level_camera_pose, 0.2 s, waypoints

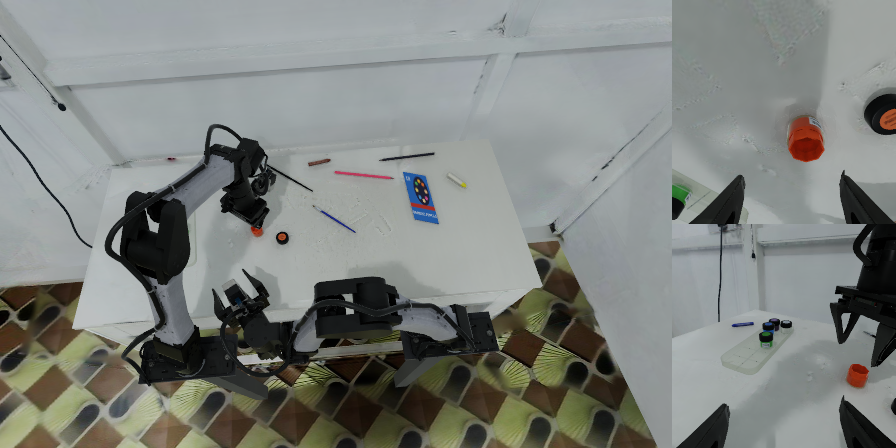R -266 861 311, -57 1 82, 82 -2 57, 75. L -250 890 500, -4 100 -2, 84 2 -54, 63. Camera 959, -2 88 48, 100 2 0
R433715328443501582582498557075 L438722375496600498584502446063

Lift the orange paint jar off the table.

R433715328443501582582498557076 L439722375499600498583500445064
